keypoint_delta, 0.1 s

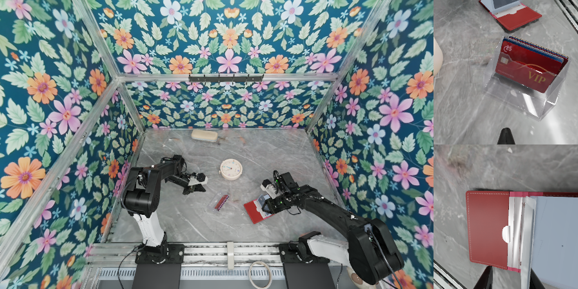R 234 853 288, -43 90 6, 84 38 40, 31. L -73 836 372, 80 57 -17, -18 -4 -98, 0. Camera 911, 0 78 62, 100 0 0

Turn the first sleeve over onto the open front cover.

R468495479511509515524503516 L500491490506486492508485492
